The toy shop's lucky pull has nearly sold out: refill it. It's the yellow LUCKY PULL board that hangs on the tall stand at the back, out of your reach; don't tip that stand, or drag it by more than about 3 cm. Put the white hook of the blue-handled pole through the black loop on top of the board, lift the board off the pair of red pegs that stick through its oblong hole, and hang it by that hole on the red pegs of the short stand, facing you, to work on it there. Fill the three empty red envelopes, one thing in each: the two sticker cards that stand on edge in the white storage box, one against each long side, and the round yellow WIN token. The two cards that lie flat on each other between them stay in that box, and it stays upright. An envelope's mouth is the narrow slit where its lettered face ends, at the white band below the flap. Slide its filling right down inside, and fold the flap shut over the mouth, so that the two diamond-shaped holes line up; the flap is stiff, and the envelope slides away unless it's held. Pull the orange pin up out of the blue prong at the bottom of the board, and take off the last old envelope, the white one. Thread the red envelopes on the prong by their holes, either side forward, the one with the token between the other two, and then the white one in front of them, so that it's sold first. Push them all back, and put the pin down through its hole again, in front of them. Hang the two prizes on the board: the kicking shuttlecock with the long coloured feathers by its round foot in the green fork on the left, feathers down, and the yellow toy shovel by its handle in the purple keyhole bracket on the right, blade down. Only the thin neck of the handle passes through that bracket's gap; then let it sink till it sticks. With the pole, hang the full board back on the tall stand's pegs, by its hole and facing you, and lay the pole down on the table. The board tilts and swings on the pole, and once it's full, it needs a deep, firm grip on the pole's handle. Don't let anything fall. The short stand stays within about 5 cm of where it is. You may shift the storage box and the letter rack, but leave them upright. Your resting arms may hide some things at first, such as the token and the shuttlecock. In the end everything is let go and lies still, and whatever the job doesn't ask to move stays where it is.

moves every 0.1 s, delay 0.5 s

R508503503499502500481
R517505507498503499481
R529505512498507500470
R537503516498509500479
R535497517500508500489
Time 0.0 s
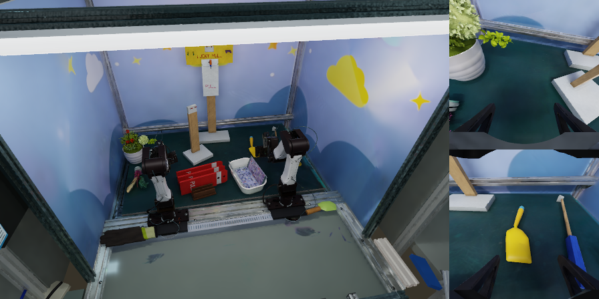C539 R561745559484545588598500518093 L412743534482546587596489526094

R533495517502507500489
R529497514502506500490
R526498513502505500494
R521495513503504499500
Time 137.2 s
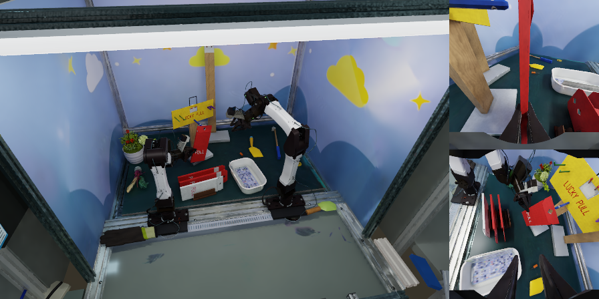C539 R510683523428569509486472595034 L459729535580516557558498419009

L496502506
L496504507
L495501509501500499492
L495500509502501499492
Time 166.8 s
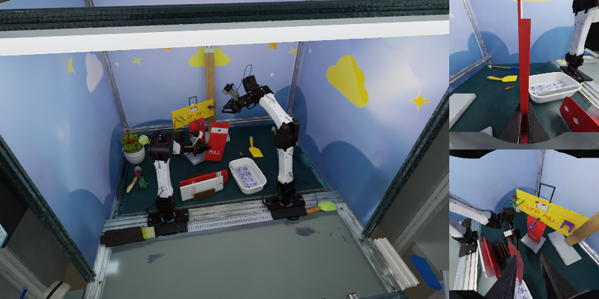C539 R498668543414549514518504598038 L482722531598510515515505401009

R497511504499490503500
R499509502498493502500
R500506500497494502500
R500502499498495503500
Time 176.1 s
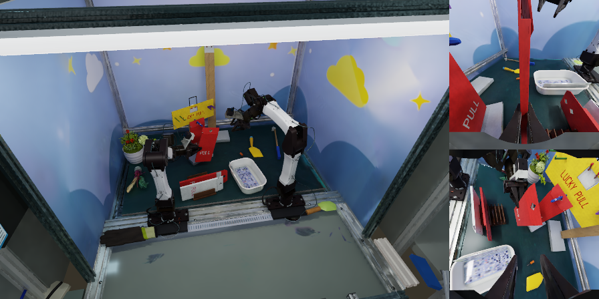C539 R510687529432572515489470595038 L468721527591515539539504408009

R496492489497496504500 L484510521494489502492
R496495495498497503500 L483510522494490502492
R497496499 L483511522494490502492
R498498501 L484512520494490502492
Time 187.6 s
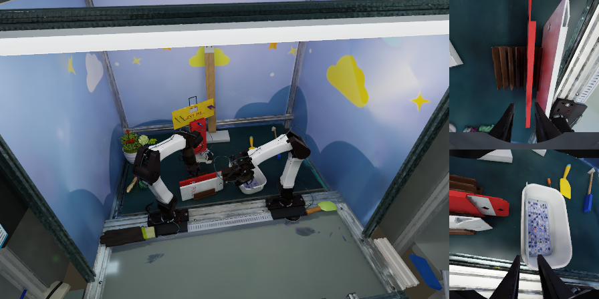C539 R522735482497577564589473536029 L461734486511599506536502407032

hold
hold
hold
hold
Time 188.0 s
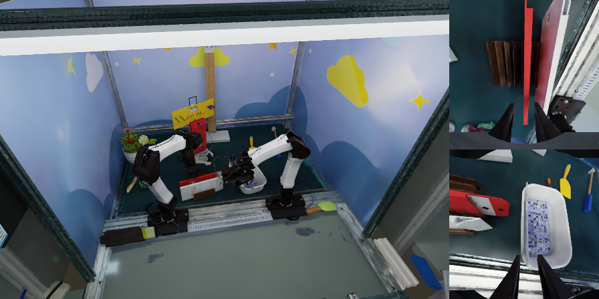C539 R522735482497577564589473536029 L459734484508600505536501407032

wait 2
R499507500499499504500 L504506503501500498500
R498513501498498507500 L508512506502500498500
R500513501498498506500 L508511506503500497500
R502512501499499505500 L509511507503500497500
R502511501499499504500 L508511507502500498500
R505513502 L507511506
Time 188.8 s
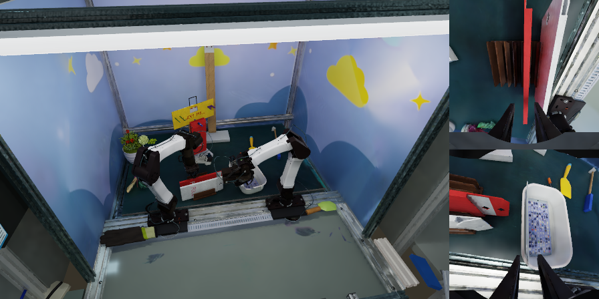C539 R522735482496577564589474537029 L459734484508600505536501407032

R505509502 L506508505
R505506502500500501500 L504508504
R506506502 L503509503
R509508503501501499500 L502510502499500500500
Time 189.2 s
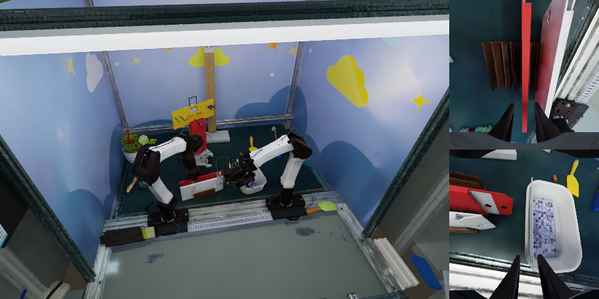C539 R521739482492578562590478539029 L460738484509599505536502407032

R510509503501501498500 L502510501
R509507502 L503508502
R508506502 L503507502
R507504502 L503504503
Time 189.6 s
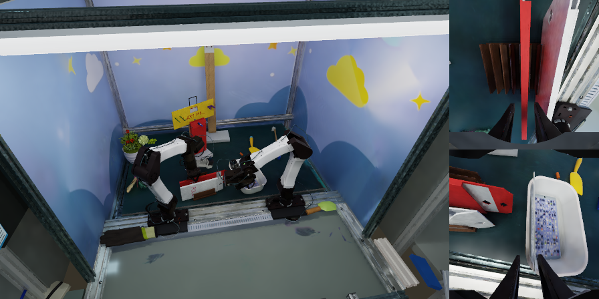C539 R522742482491578562589479540029 L461740484509599506535502407032

R506503502 L503502504
R506503502 L503502503
R506503502 L503502503
R506503502 L502502503
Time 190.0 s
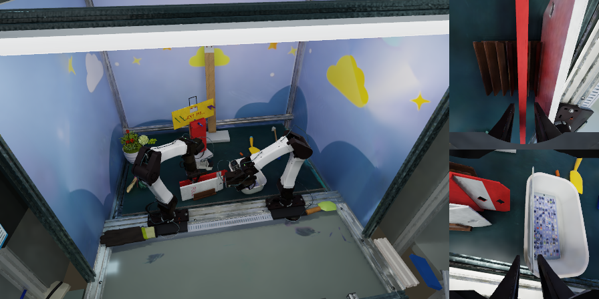C539 R523744482492578562589478540029 L460742484509600505535501406032

R504501502 L502501502
R502499502
R501498501
hold
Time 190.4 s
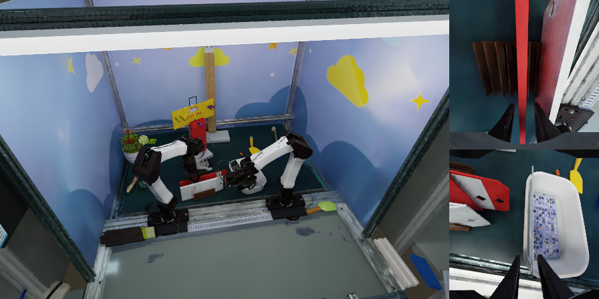C539 R524744482492578562589477540029 L461743484509599505535502407032

hold
hold
hold
hold
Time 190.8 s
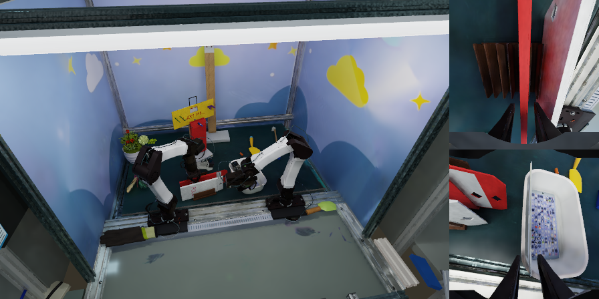C539 R525745482493578562589477539029 L461743484509599505535502407032

hold
R500500501500500499471 L500500500499500500468
R500500501500500499471 L500500500499500500468
R500500501500500499489 L500499500500500500488
L500499500500500500492
L500499500500500500492
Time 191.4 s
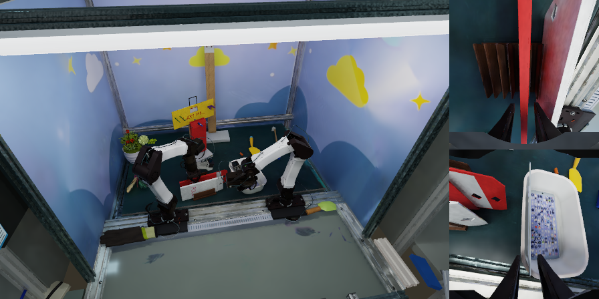C539 R525745482492578562589478539029 L461743484509599505535502407032

L500499500500500500492
hold
hold
hold
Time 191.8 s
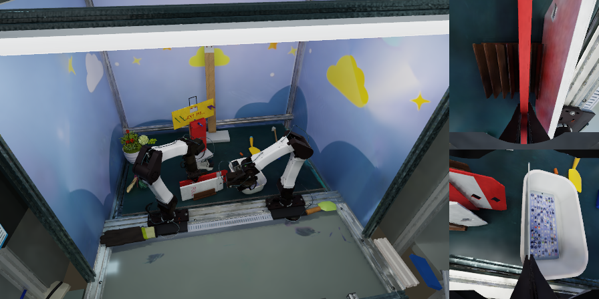C539 R525744482493578562589477539001 L461743484509599505535501407009

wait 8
R504488499500500498500 L497490495498500501492
R508476499501500495500 L494480489496500502492
R504466498500499496500 L498470492497504500492
R501462497500498497500 L502465494499508497492
R501464498499497499500 L499468503501512494492
R502466499498495499500 L494473510501515491492
